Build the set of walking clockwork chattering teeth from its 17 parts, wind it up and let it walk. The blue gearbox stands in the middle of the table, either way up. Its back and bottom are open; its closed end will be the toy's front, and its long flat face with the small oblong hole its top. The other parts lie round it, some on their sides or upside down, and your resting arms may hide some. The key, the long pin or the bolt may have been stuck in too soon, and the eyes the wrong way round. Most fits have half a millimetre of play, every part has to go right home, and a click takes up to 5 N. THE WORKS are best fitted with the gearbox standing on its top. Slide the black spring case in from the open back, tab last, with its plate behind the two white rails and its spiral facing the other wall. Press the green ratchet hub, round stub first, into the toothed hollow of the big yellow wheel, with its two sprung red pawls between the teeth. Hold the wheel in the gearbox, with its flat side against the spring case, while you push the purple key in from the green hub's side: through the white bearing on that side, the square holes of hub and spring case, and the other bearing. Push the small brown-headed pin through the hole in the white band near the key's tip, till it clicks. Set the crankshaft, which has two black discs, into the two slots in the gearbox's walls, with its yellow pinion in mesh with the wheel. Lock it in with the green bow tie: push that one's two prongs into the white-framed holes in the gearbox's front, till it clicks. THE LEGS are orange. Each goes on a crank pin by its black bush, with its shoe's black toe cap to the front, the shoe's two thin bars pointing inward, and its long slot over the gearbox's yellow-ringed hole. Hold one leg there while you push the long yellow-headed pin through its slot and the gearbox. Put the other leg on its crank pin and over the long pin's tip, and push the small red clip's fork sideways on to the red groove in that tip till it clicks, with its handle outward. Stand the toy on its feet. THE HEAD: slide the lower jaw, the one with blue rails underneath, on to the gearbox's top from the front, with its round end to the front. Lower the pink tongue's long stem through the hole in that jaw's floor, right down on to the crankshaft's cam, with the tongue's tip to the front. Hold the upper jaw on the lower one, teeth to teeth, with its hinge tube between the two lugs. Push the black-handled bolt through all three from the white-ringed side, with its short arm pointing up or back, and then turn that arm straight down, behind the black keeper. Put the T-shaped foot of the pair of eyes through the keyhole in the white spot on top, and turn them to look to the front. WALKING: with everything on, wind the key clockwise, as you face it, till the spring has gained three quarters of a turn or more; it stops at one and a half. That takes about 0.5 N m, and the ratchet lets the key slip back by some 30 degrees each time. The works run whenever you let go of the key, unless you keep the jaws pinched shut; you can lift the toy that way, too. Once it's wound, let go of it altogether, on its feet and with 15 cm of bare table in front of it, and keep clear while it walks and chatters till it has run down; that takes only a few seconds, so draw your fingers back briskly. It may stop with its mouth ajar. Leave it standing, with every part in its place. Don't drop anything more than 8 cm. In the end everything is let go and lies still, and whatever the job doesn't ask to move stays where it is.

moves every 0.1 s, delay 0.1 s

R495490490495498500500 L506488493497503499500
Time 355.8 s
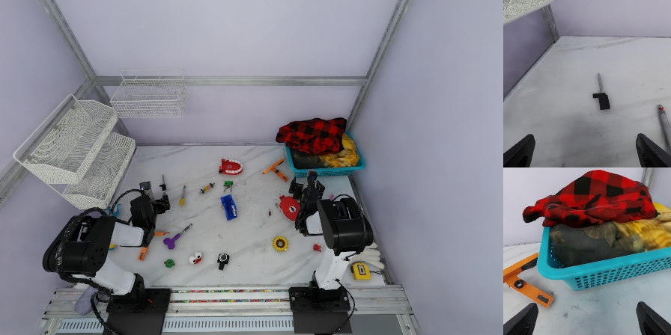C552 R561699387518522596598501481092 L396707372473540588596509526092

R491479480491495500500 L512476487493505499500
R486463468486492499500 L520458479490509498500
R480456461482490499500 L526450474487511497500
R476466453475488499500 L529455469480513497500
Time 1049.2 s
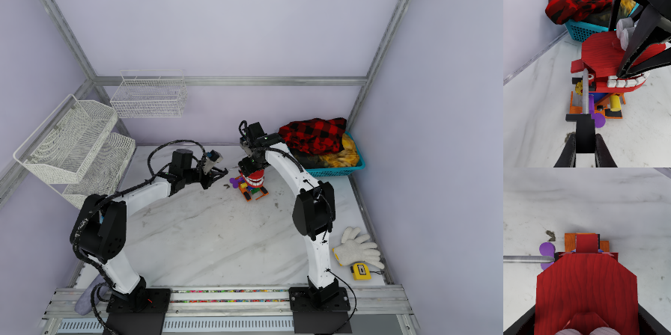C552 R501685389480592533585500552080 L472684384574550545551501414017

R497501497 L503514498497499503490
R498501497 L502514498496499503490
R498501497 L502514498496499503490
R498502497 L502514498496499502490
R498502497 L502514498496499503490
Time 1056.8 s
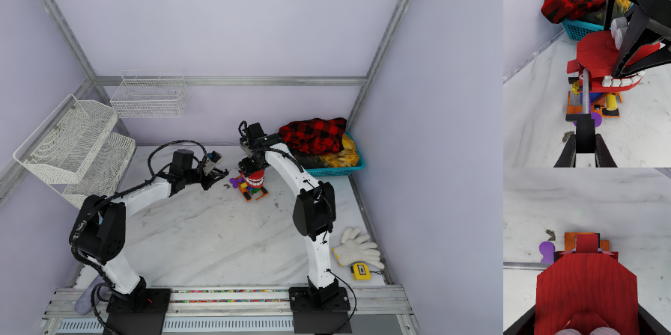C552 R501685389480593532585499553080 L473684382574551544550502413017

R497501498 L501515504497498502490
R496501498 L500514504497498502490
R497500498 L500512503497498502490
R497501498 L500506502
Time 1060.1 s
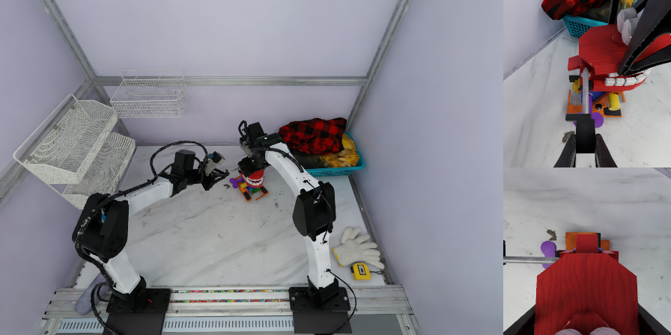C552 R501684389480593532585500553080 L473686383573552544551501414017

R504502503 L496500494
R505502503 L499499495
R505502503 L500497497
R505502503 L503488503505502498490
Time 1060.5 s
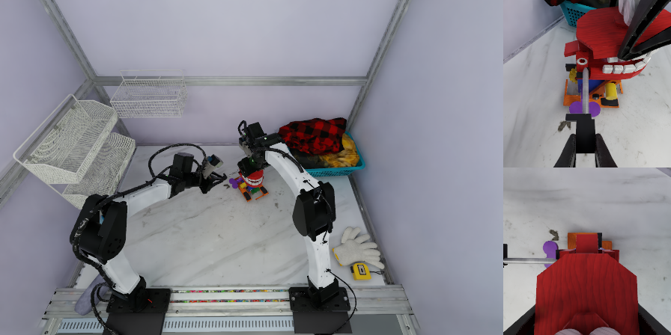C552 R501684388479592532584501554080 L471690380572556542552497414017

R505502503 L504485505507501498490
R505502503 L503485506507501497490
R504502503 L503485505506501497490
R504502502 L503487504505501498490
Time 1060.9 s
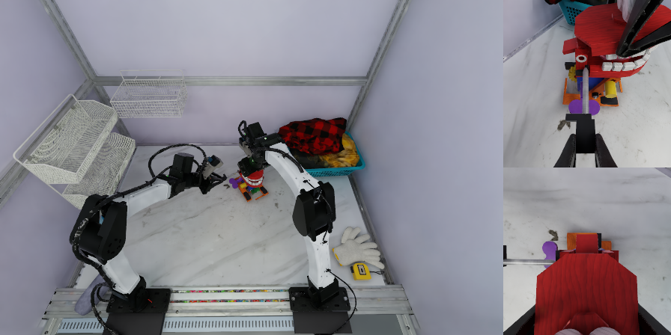C552 R501684388479592532585500553080 L471689380572555542551499414017

R503502501 L503490503504501498490
R502501501 L502494502
L502496501
L501498501
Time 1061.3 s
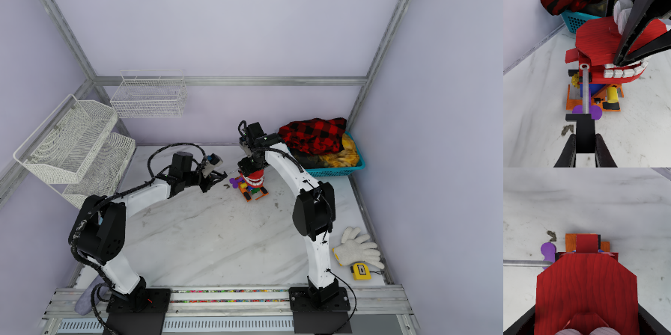C552 R501684389480592533585499553080 L471687381573553544551501414017

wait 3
L500502501499499501490
L501503501
L501505502498499501490
L501507502497498501490
L502507503497498501490
L502507503497498501490
L503507503497498502490
L503508504497498502490
L503508504497498502490
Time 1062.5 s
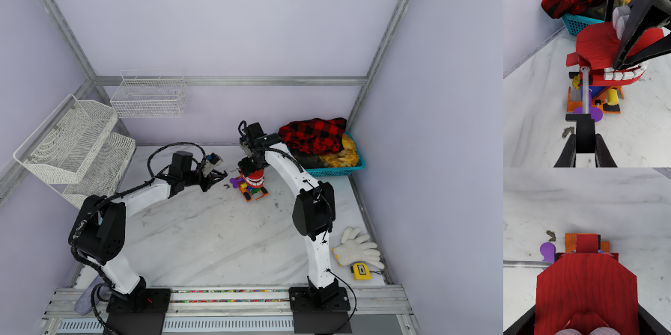C552 R501685389480592533585499553080 L472686382574552544550502414017

L503510504496498502490
R498500498 L504512504496498502490
R496500496499498501490 L505512503496498502490
R496500497 L504514502496498502490
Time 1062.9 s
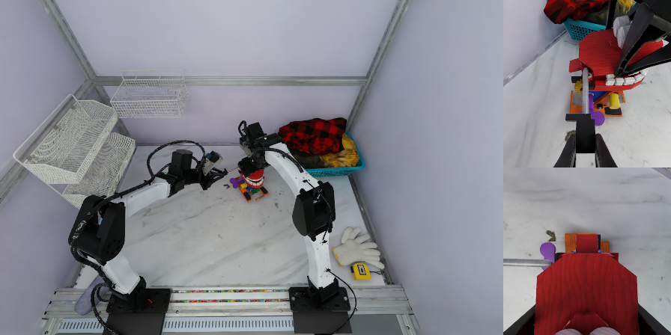C552 R501685389480592533585499553080 L472684383574550545550503414017

R497500497 L503516502495498502490
R497500497 L503516502495498502490
R497500497 L502516503495498502490
R497500497 L502516503495498502490
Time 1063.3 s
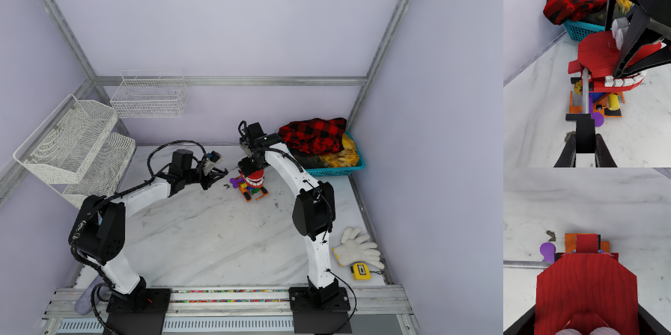C552 R501685389480592533585499553080 L473684383574550545550503414017

R498500497 L502514502495498502490
R498500498 L501510500496499501490
R498500498 L500506499
R498500498 L499506499
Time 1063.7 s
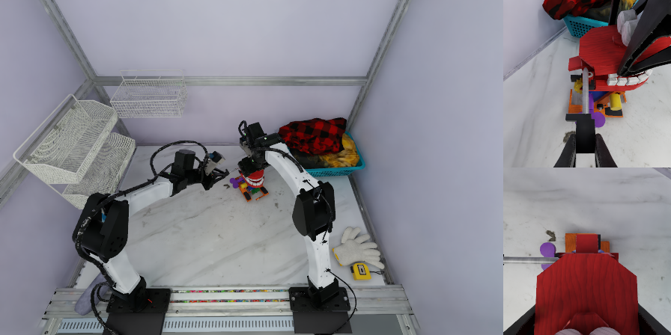C552 R501685389480592533585500553080 L473686384573552544551502414017

R498500498 L499506499
R498500498 L499506499
R498500498 L499506498
R498500498 L499506498
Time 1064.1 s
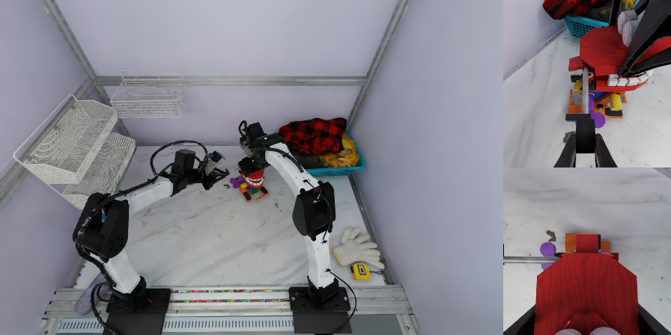C552 R501685389480592532585500553080 L473686384573552544551501414017

R498500498 L499506498
R498500498 L499506498
R498500498 L499506498
R498500498 L499506498
R498500498 L499505498
R498500498 L499505498
R498500498 L499505498
R498500498 L499505498
R498500498 L499505498
R498500498 L499505498
R498500498 L499505498
R498500498 L499505498
R501500500500500500490 L496504497
R503500501500501499490 L494503496
R503500501 L494503496
R503500501 L494502494500500500490
R503500501 L492501492
R503500501 L492501492
R503500502 L493500492
R503499503 L494500492
R503499503 L495500492
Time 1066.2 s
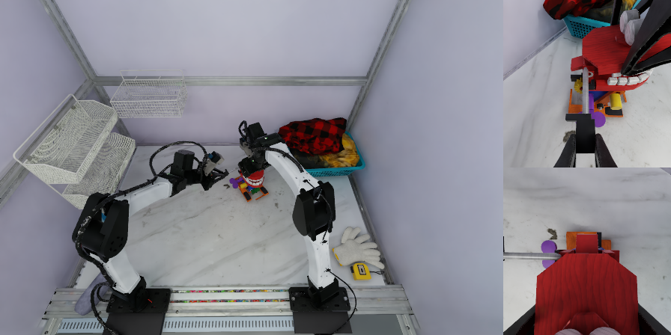C552 R501685388480593531585501553080 L473687384574551544551501414017

R502499503 L495500492
R502499503 L495499492
R502499503 L495499494
R502499503 L497496498
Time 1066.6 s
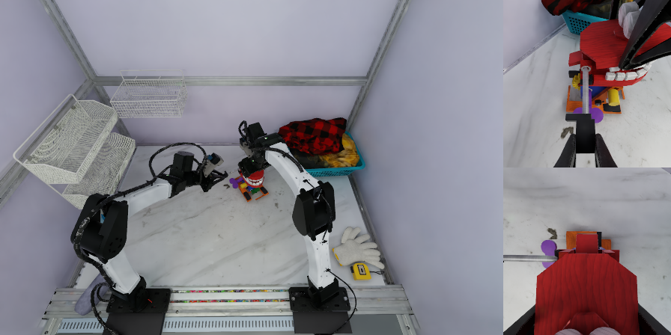C552 R501685388480593531585501553080 L472689381573554542551498414017

R502499504 L501482506506501498490
R502499504 L501482506506501498490
R502499504 L501482506506501498490
R502499504 L502482507507501498490
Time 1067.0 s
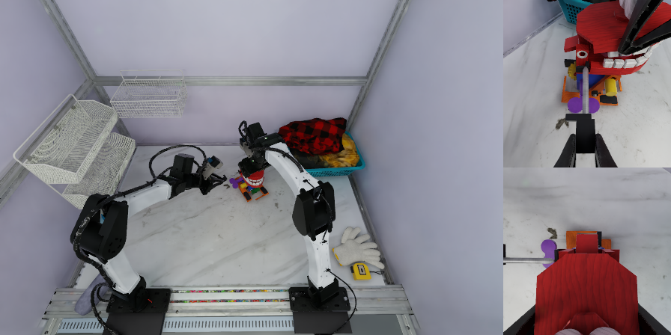C552 R501685388480593531585501553080 L471691380572556541552497414017

R501499503 L503483506506501498490
R501499503 L504486506505501498490
R501499503 L503489505504501498490
R500499502 L503492504503500498490
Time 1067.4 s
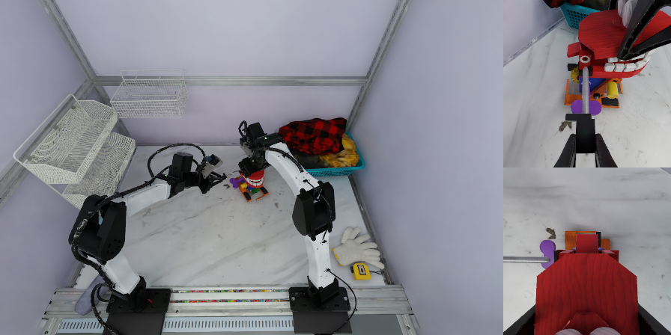C552 R502685388481593531585500553080 L471688381572555543551499414017

R500499502 L502496502
R500499502 L502497501
hold
hold
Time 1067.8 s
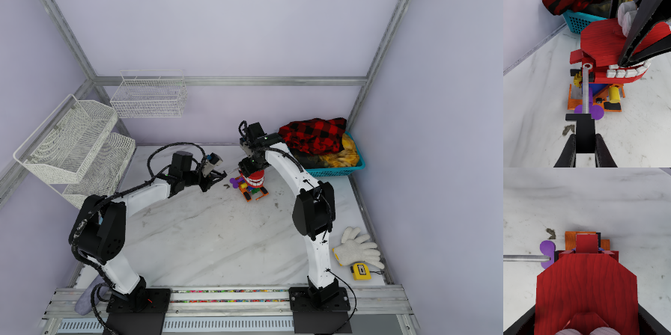C552 R502685389481593532585500553080 L471687382573553544551501414017

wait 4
L501502499499500501490
L502504499498500502490
L503506500498500503490
L502508501497499504490
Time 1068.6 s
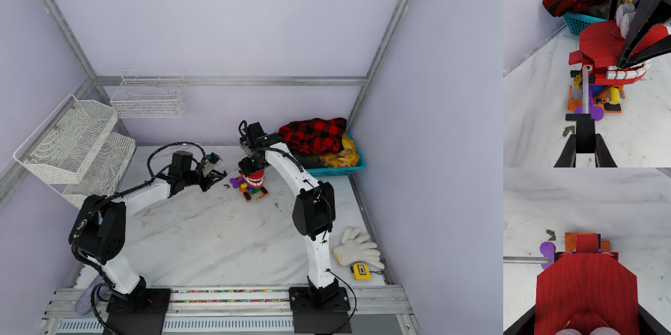C552 R501685389480593532585500553080 L471686382573552544551501414017

L501510500496499504490
L501513499496499504490
L501515499496499504490
L501516500496499504490
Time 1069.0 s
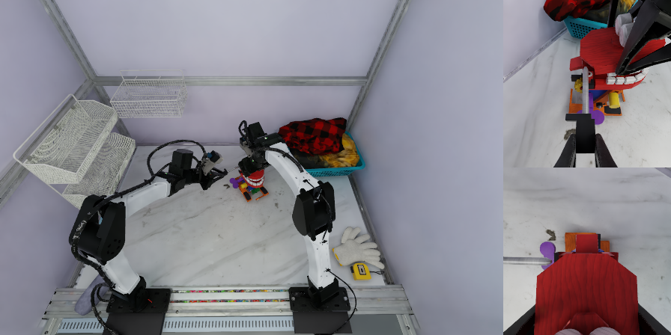C552 R501685389480593532585500553080 L472684383573552544551502414017

L502515501496499504490
L502515502496499504490
R498501498 L503516502496499504490
R496501497499499501490 L503517502496499504490
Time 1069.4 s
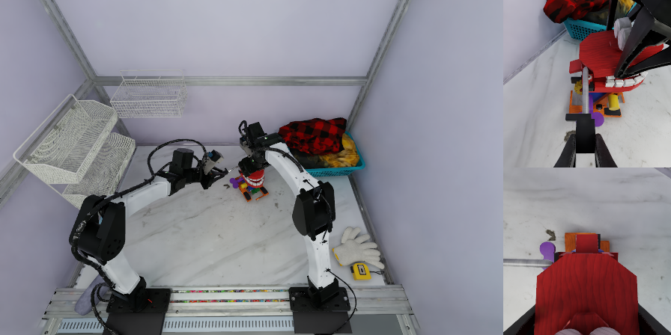C552 R501685389480593532585500553080 L473683383573552544551502414017

R496501497 L503518501496499504490
R496501497 L503519501496499503490
R496501497 L502520500495500503490
R496501497 L502520500495500503490
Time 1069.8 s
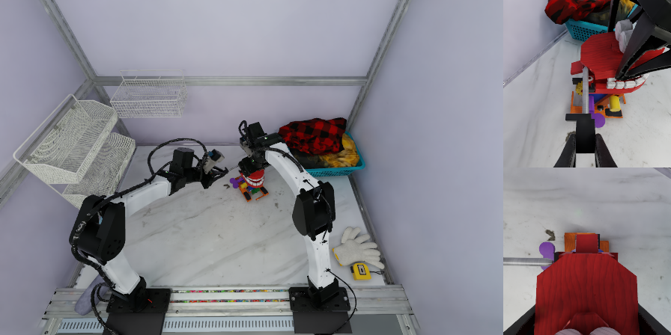C552 R502685389481593532585499553080 L473683383573552545551503414017

R496501497 L502520500495500503490
R497501498 L502518499496500503490
R497501498 L500513499497499503490
R498501498 L498507499
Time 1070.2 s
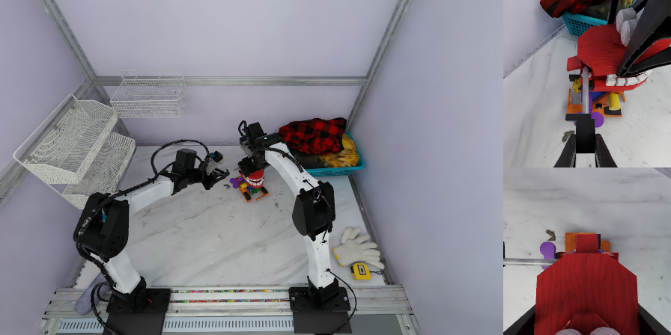C552 R501685389481593532585499553080 L474686383573554543551501414017

R498500498 L498507499
R498501498 L497507499
R498501498 L497507499
R498501498 L497507499
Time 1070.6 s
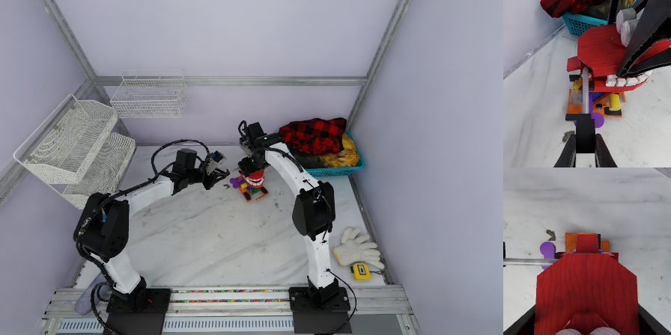C552 R501685389480593532585500553080 L474686383572554544551502414017

R498500498 L498506499
R498501498 L498506499
R498500498 L498506499
R498501499 L498506499
R499501499 L498506498
R499500499 L498505498
R499501499 L498505499
R499500499 L498505498
L498505498
L498505498
L499505498
L498505498
L499505499
R501500500 L496504497
R503500501501501499490 L494504495497500501490
R503500501 L493504494497500501490
R503500501 L492503492496500501490
R503500501 L492505490496500501490
R503500501 L492506490496500501490
R504500502 L493509490497500501490
R504500502 L494511491497500501490
R505500502 L495511491497501501490
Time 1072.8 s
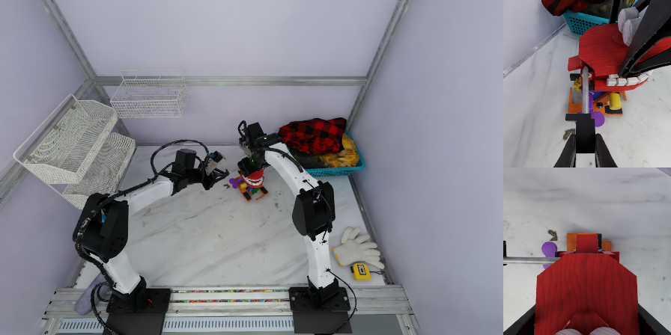C552 R501685389480593532585500553080 L473686383572554544551502414017

R505500502 L495510492496501501490
R504499502 L496510492496501501490
R504496503 L496510492496501501490
R504496503 L496510492496501501490
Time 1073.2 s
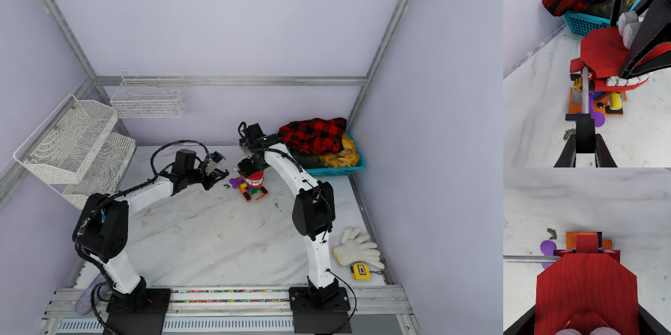C552 R501686388480593531585500553080 L473686383572554544552502414017

R503496503 L496510492496501501490
R503496503 L496510492496501501490
R503496503 L497509493496501501490
R503496503 L497508493496501501490
R503496502 L496508493496500501490
R502496502 L496508493496500501490
R501496502 L496508493496500501490
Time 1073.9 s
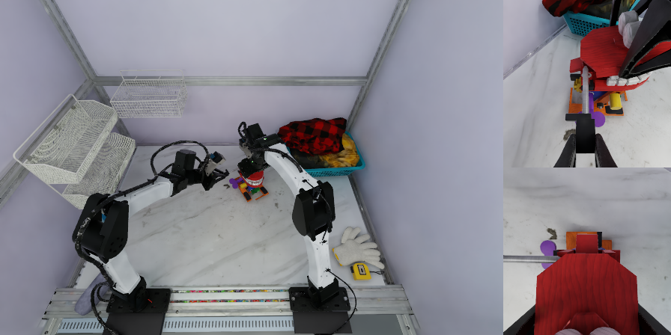C552 R501686388480593531585500553080 L473687383572553545552502414017

R501496502 L497508493496500501490
R501497502 L497508493496500501490
R501496502 L496508493496500501490
R501496501 L497508493496500501490
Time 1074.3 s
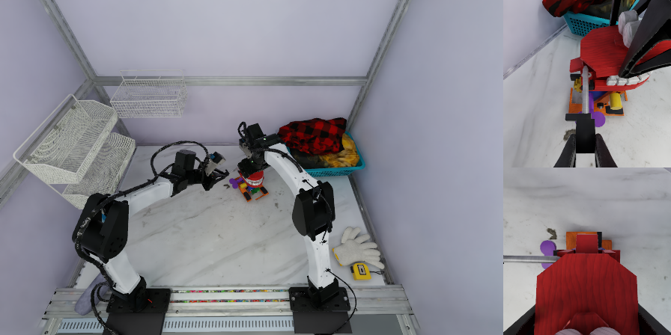C552 R501686388480593531585500553080 L473687383572553545552503414017

R501497501 L497507494496500501490
R501497501 L497507494496500502490
R501497501 L497507494496500502490
R501497501 L497507493496500501490
R501497501 L497507493496501501490
R501497501 L497507493496501501490
R501497501 L497507493496501501490
R501497501 L497507494496500502490
R500498501 L497507494496500502490
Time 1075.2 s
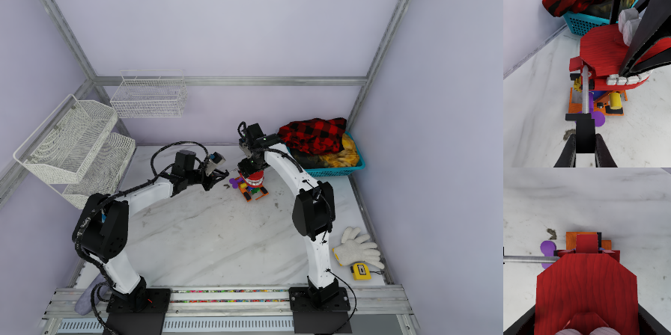C552 R501686388480593532585500553080 L473687383572553545551503414017

L497507494496500501490
L497507493496501501490
L497507494496501501490
L495505495495500501490
L493503495494500502490
L494499496496500501490
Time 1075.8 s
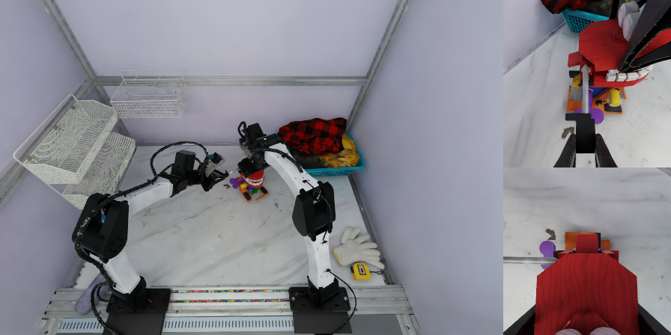C552 R501685389482593533585498553080 L472690381571557542552499414017

R497501499 L501480505504501498490
R497502498 L504468511511501495490
R497502498 L503464513513502493490
R497503498 L501461514515502492490
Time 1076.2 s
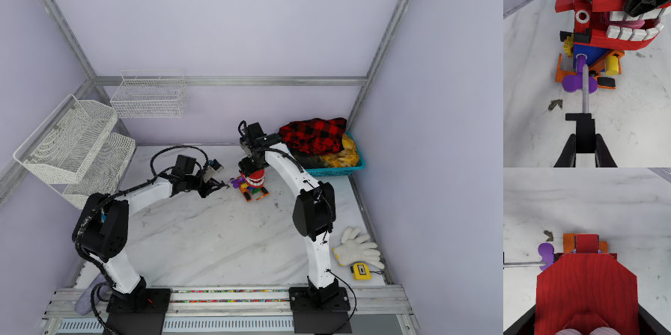C552 R502684389482592534585498552080 L468697376566567534554491416017

R498503498 L499460513516502492490
R498503498 L502459512517503491490
R498503498 L505457513518504491490
R498503499 L509456516519504490490
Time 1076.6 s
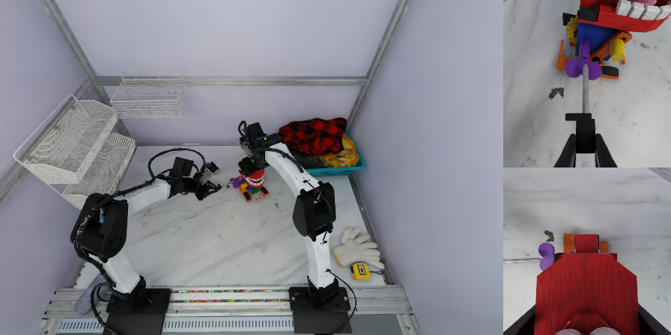C552 R502684389481592534585498552080 L464700375564570533555489417017

R499503499 L512456518520504490490
R499503499 L513454519520504489490
R499502499 L515453522520504489490
R499503499 L517452523521504489490
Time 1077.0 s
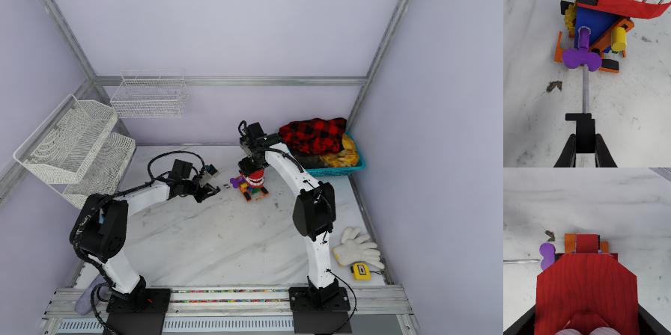C552 R501684389481592533585499553080 L463703374563571532555488418017

R499502499 L518451525521504489490
R499502499 L519452525520504489490
R500502499 L520452524520504489490
R500502499 L521453525519504489490
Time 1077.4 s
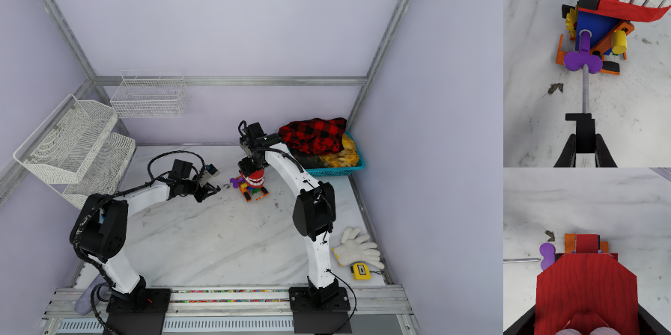C552 R501684389481592533585499553080 L463702374563570533555489417017

R500502499 L520453526519504489490
R500502499 L520453526519503490490
R500502499 L520453526519503490490
R500502499 L520453526519503490490
R500502500 L519453526519503490490
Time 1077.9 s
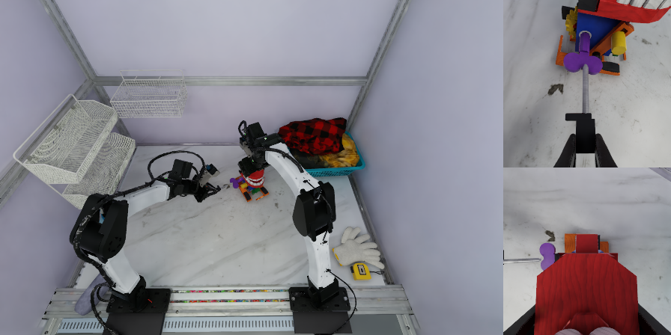C552 R501684389481592533585499553080 L464702374564570534555490417017

R500502500 L519453526519503490490
L517456525518503490490
R500502499 L514464519515503491490
R500502500 L509474514511502493490
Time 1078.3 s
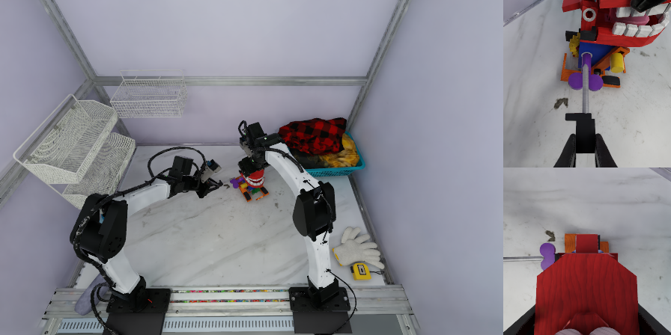C552 R501684389481592533585499553080 L466696378567564538554494416017

L506481510509501495490
R500502500 L504485508507500497490
R500502500 L502489506505500498490
L501492503503500499490
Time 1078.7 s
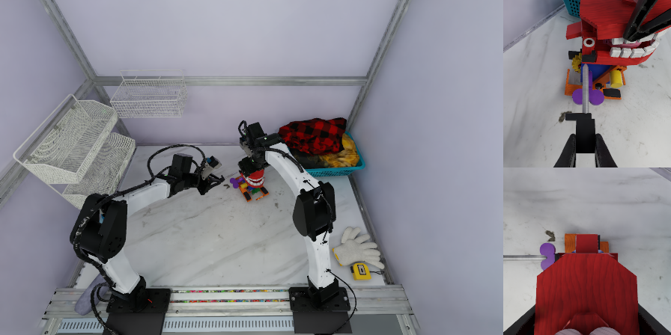C552 R501684389481592533585499553080 L468692380570559541552497415017

L500495501
L499497500
L499498500
L499498499
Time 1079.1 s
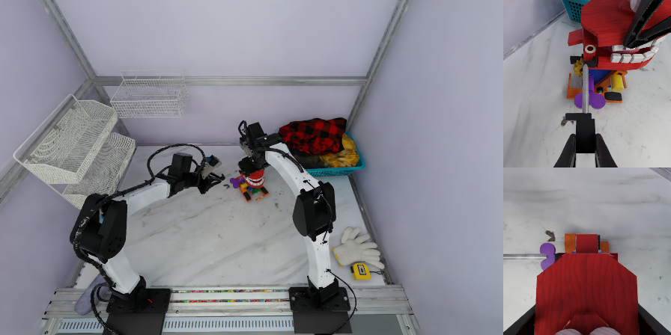C552 R501684389481592533585499553080 L469691381571557542552498415017

hold
hold
hold
L499502500
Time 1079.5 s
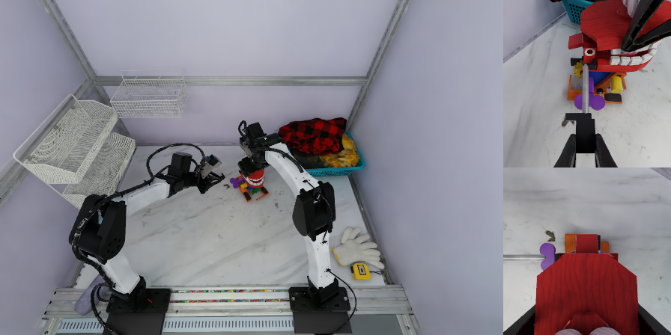C552 R501685389481592533585499553080 L469690381571557542552499415017

L499503499
L499503500
L499502500
L499502500
L499502500
L499502500
L500502500
hold
R501500498
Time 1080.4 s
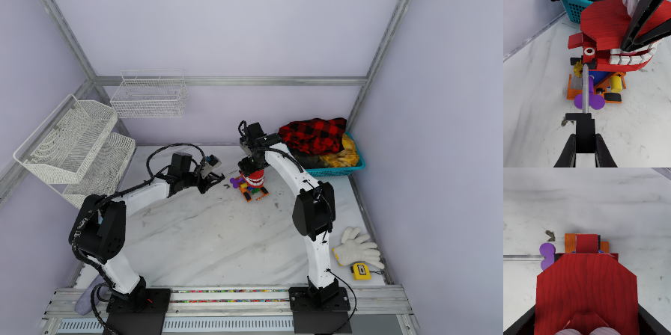C552 R501685389481592533585499553080 L469690381571557542552499415017

R501501498
R501501498
R502501498
R502501498
R501501497
R501501497
R501499498
R501496500
R500495501
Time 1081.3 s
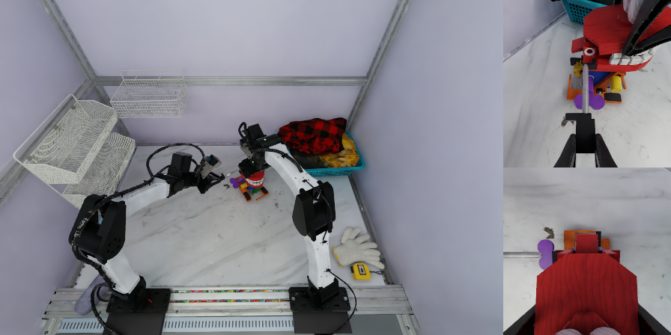C552 R502686388482593531585499552080 L469690381571557542552499415017

R500495501
R500495500
R500495500
R500495500
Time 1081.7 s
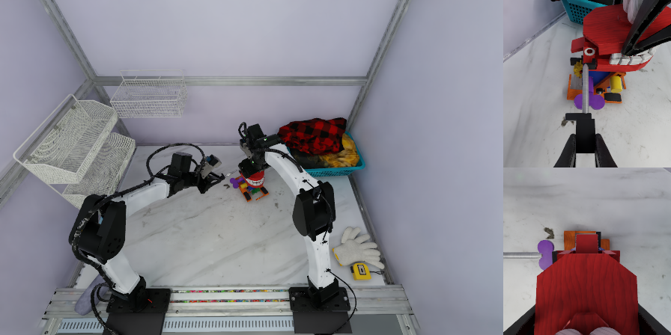C552 R502686388481593532585499552080 L469690381571557542552499415017

R500495501
R499495501
R499495500
R499496501
R500497501
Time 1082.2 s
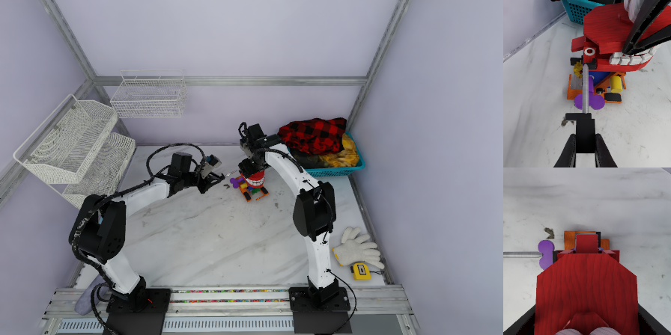C552 R502686388481593532585499552080 L469690381571557542552499415017

R500498501
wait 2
R499498501
R499497502
R499497502
R500498501
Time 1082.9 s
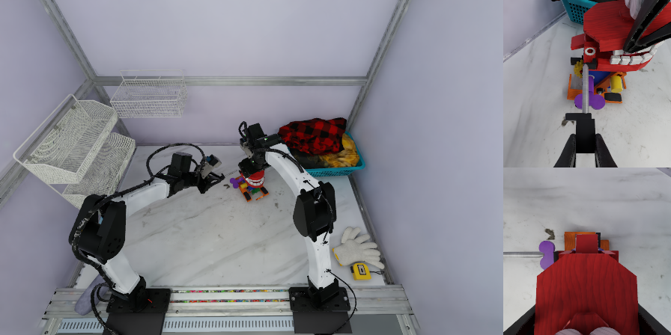C552 R502685389481592533585499552080 L469690381570557542552499415017

hold
R501502499
R500502499
R500502500
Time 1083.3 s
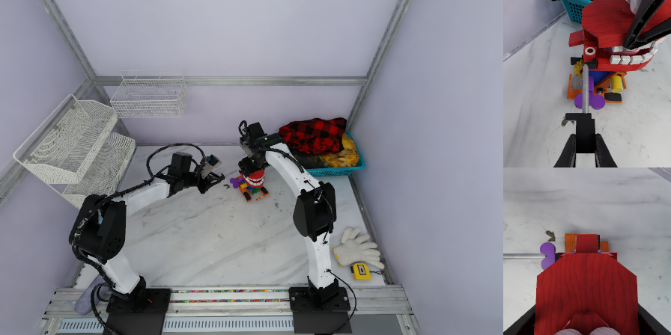C552 R502684389481592533585499552080 L469690381570557542552499415017

R500503500
R500504500
R500504500
R500504500
R500504500
R500504500
R500504500
R500504500
R500504500
R500504500
R500504500
R500503500
R500503500
R500503501
R500503500
R500502500
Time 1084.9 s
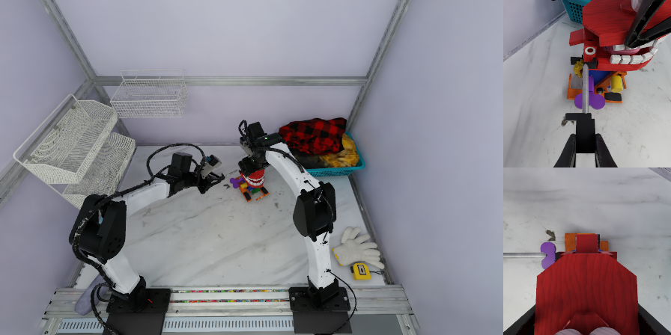C552 R502684389481592533585499552080 L469690381570557542552499415017

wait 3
R500501500
R501502499
R501502499
R500502500
hold
